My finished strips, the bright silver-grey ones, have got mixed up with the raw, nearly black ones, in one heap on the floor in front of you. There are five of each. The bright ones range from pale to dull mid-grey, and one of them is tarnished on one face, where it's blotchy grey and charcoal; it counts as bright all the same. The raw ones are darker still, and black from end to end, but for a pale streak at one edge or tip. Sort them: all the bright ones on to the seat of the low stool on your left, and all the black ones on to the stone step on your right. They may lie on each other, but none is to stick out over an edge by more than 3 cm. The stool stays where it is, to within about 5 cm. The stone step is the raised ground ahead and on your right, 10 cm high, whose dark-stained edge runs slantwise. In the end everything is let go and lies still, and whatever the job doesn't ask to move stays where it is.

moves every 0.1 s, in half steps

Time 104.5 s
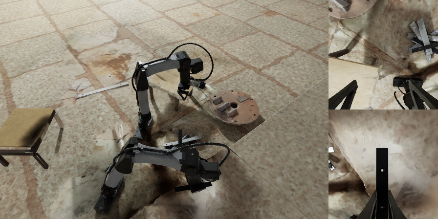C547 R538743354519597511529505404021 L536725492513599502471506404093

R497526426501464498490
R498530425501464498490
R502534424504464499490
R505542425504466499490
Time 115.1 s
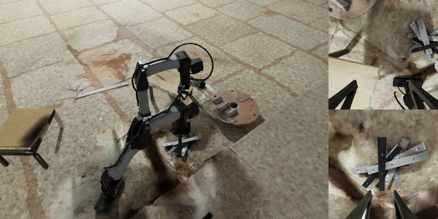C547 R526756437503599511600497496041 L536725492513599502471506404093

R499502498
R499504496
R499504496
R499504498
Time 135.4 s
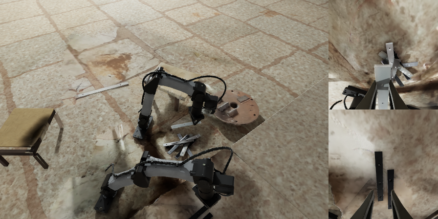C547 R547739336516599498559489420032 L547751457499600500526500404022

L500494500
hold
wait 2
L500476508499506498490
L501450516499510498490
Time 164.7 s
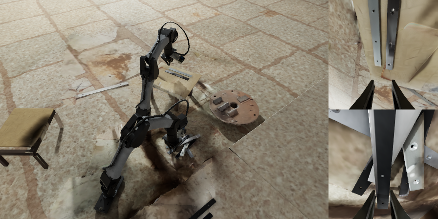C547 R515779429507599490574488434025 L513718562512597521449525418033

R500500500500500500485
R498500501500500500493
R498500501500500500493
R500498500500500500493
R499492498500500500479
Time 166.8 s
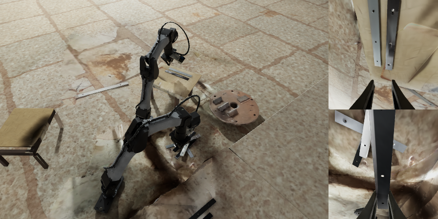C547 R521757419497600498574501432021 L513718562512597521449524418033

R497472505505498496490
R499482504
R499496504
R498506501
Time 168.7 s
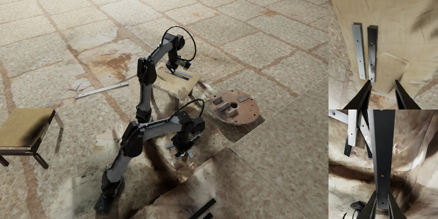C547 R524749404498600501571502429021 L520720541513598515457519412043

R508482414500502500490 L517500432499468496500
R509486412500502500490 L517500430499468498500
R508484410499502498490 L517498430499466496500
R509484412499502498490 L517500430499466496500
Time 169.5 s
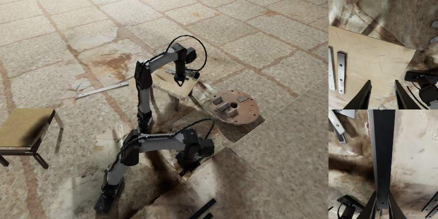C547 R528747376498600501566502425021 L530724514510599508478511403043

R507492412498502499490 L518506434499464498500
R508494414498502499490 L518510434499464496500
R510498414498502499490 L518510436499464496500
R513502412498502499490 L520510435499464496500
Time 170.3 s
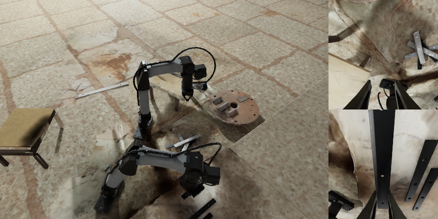C547 R530748349499600501561502421021 L538730487508600504502504400043

R525556424 L529524435497464497500
R523558443 L530530433496466499500
R520560461 L532536434494466502500
R513550480 L535540435494466502500
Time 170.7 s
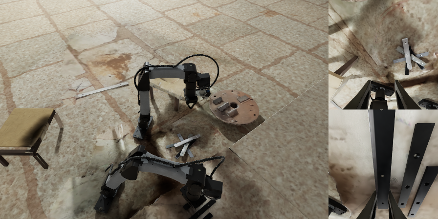C547 R531754341499600501561502421021 L542735474507600502515501401043

R511538486 L535542435494466500500
R511526488 L533546436496466499500
R507524489 L533548436496468499500
R505524490 L534554440496468499500
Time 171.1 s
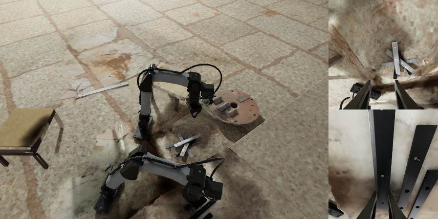C547 R532755341500600501562501421021 L545742462506600499527497404043

R503524491 L533556444496468499500
R502520491 L528542467498474499500
R500512494 L525540474498478499500
R498506494 L523540480499480498500
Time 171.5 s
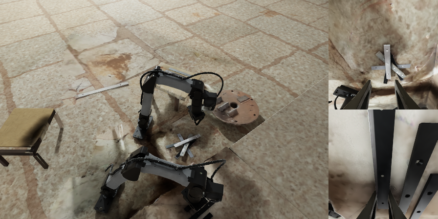C547 R533757340499600501562501421021 L548749455505600496538495408043

R499506496 L518546478500484500500
R499506496 L514538485500488500500
R499506496 L514532492502490499500
R499506496 L512528498503494497500
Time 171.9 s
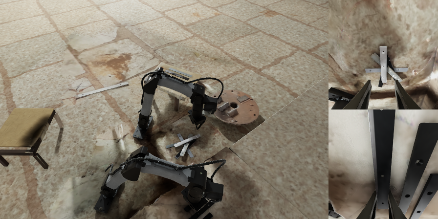C547 R533757340499600501562501421021 L549754452505600495543493410043

R499506496 L510530499504496499500
R499506496 L509530502
R499504498 L509526503
R499504498 L509526503
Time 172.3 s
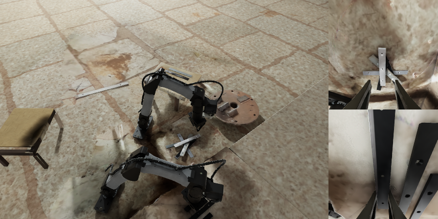C547 R533757340499600501562501421021 L550757451505600495544493410043

R499506498 L507526502
R499504498 L507524502
R499504498 L505518503
R499504498 L506512505
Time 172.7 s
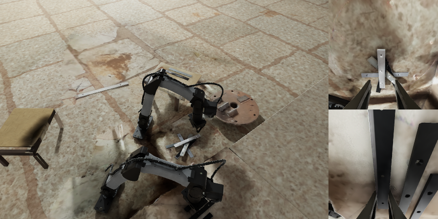C547 R533757340499600501562501421021 L550759451506600495544493410043

R499504498 L504508507
R499504498 L502508508
R499504498 L502508508
R499504498 L502508508
R499504498 L502508506
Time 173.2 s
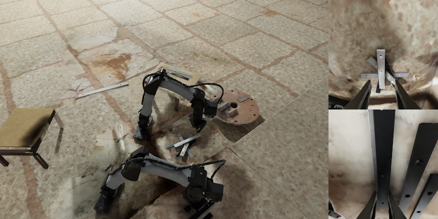C547 R533757340499600501562501421021 L550760451505600495544493410043

R499504498 L502504506
R499506498 L502502506
R499506498 L501500504
R499504498 L501500504
R499504498 L501500504
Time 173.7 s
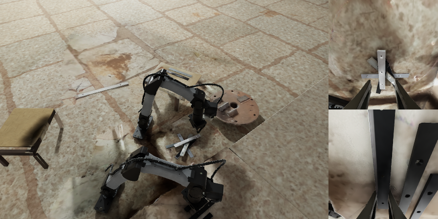C547 R533757340499600501562501421021 L551761451505600496544494410043

R498504499
R499504498
R499506498
R499504498
R499504498500502500514 L500520500499498498500
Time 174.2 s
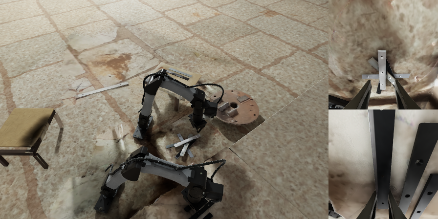C547 R533757340499600501562501421021 L551761451505600496544494410043

R499504498500502500512 L500540500
R499494498500502500511 L500556500501498498500
R502482493 L506558498
R502458493 L511558497502498491500
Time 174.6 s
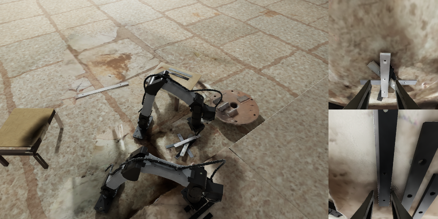C547 R532757340498600502561502421032 L549770452504600498545496411043

R504438493 L515554493501498489500
R502436501 L515536493501500489500
R495432510 L517522495500500492500
R488440514 L516512497500500492500
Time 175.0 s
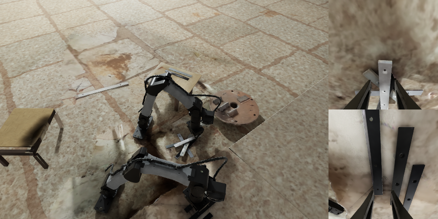C547 R535750338501600500561499420032 L550776451507600498545496411043

R488444514 L511512497
R486448515 L506512498
R484456515 L504510499
R486460515502498499500 L502508499
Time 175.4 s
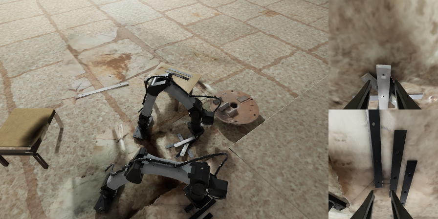C547 R534745338500600500561500420032 L551778451508600498544495411043

R488462514 L502506499
R490460516501498496500 L502506499
R492454515500498492500 L502506499
R494454514500498492500 L499506498
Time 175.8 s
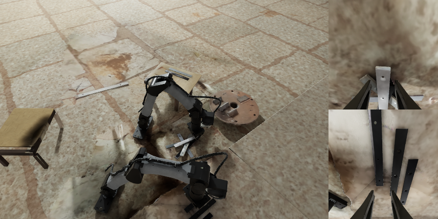C547 R534745338500600500561500420032 L551778451509600498544495411043

R494454514500498492500 L500506500
R494454514500498492500 L498504501
R493454512500498492500
R494454514500498492500
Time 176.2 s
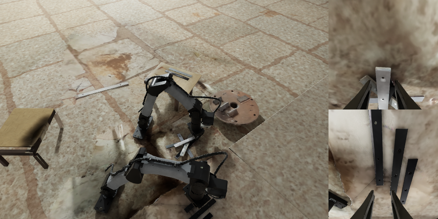C547 R534744338500600500561500420032 L551779451508600498544495411043

R495458512500498492500
R495466510500500492500
R494478508
R496492507
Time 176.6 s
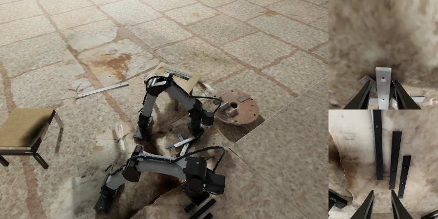C547 R533738338505600499561496420032 L551779451508600498544495411043

R500506506
R501512504
R501512504
R501512504
R501512502
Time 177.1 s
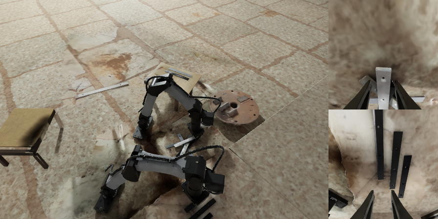C547 R533738339504600499561497421032 L551779451508600498544495411043

R502510501
R504506499
R506504498
R506504498
R506504498
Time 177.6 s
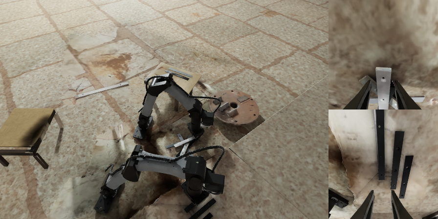C547 R532738339504600500561497420032 L551779451508600498545495411043

R506504498 L500500500500500500472
R504504499 L499500498500500500472
R504504499 L499500498500500500486
R502504499 L500500500501500502494
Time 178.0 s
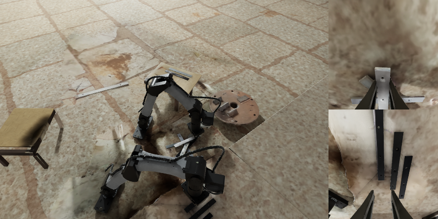C547 R533739339504600499560497420032 L551779451509600498545495411023

R502504499 L500500500501500502494
L500500500501500502494
L500492500500500500478
L500486500
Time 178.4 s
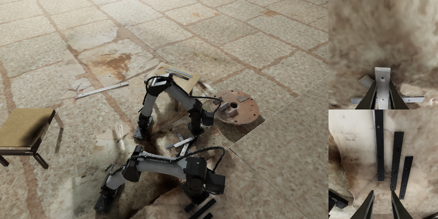C547 R533739339504600500560497420032 L551779451509600498545495411022

L500466500499500502490
L500448500499500504490
L499420504500500506490
L498400509500500506490
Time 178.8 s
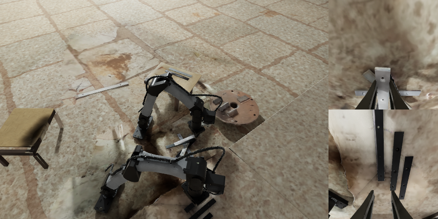C547 R533739339504600500560497420032 L551774451505600499545497411022

L489392526500500508490
L477392540500500508490
L469400555500500508490
L463408559500502508490
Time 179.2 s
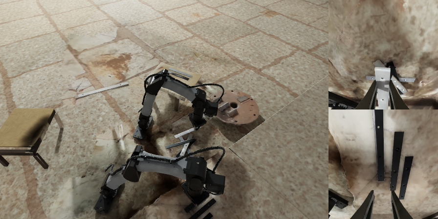C547 R533739339504600500560497420032 L550761457501600500547500412022

L470432540499506504490
L479452521499506502490
L487466506498506501490
L496470501497506497490
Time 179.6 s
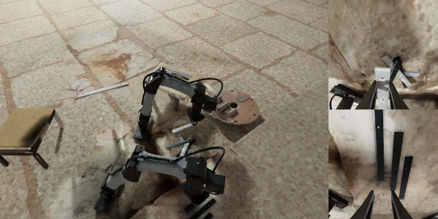C547 R533739339504600500560497420032 L547758460497600501547502412022

L501470502496504495490
L502472501496504495490
L502474501496504495490
L502480499
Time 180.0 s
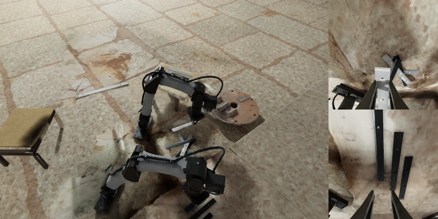C547 R533739339504600500560497420032 L547755461499600501545501411022

L500490500
hold
hold
hold
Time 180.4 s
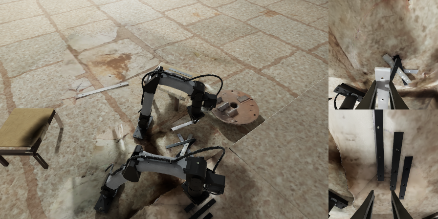C547 R533739339504600500560497420032 L547754461499600501544501410023

L501502498
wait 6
R497500526499502498509 L501476504501506498490
R493500554499504496509 L499452511501512496490
R490504578499506496505 L495432526501522496490
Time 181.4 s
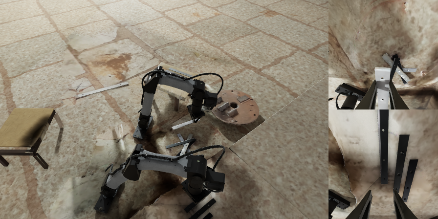C547 R533742344502600500561499420041 L548750461501600500542499409023

R490494586498510492500 L487424541501528496490
R493486580497514489500 L477430557503532497490
R493490573495518489500 L473438562504536499490
R490496572495520491500 L472448567504538501490
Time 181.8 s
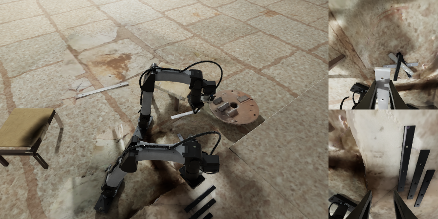C547 R531742360503600500558498419041 L547739470506600500530498405023

R491500574495520491500 L475454570504540501490
R491502574495520491500 L476460572506540498490
R492500571497520490500 L476462572506542498490
R492500571497520490500 L476464572506542498490
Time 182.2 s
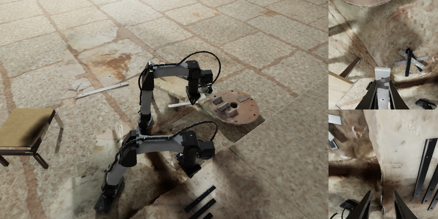C547 R530745374503600499554497416041 L545733483507600500516499401023

R492500571497520490500 L479466575508542498490
R492500571497518490500 L479472575508542498490
R490502572497518490500 L479476575508544498490
R492504571496520493500 L481478577510544497490
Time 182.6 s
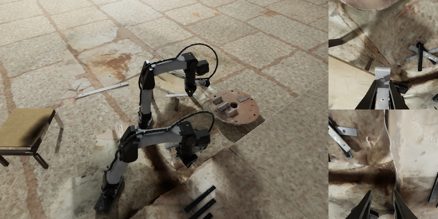C547 R528746388505600498549496413041 L542729496508600501500501400023

R492508569496520493500 L483480576510544497490
R494512571496520495500 L486486577510544497490
R498518571496520495500 L486492579510544499490
R503524572496520495500 L489498581509544502490
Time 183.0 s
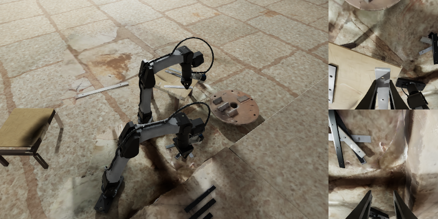C547 R525748402506600498544495410041 L538725509512599504484506402023

R503526572496520495500 L491504580507544504490
R503524574496520495500 L493514581506542507490
R503522574496518493500 L493520581504542507490
R503524574496518493500 L494526579503542510490
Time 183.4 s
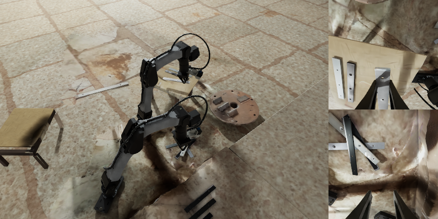C547 R524751416507600497539495408041 L535726523511599506468509406023

R500526571494518495500 L494530579501542510490
R502528570494520495500 L497542572497540511490
R499528567494520495500 L495552566495534512490
R497522539493516498500 L498544542494526508490
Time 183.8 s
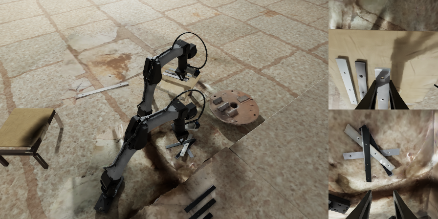C547 R524755430508600497533494406041 L533731534506600503454506412023

R497522530493514498500 L503538524493518506490
R499520525493512498500 L508532514495512504490
R502522529493510498500 L510534512493508504490
R502520520491508498500 L510534512493506504490
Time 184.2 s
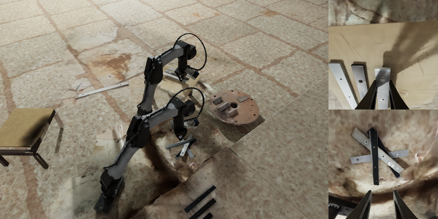C547 R523757437509600497529494404041 L532734536504600500449502414023

R498522515491506498500 L507528510495504504490
R500522506491506498500 L509520508
R501522502493504498500 L508514506
R503522503493504498500 L508514506
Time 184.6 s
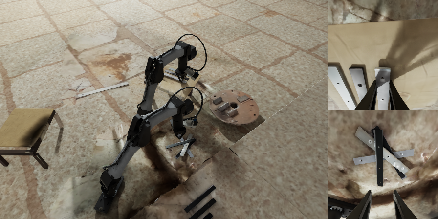C547 R522759440508600496527494404041 L532735536503600499448501415023

R506522505493502498500 L508514506
R506524507493502498500 L508514506
R507524508493502498500 L506512505
R506518505495502497500 L505508503
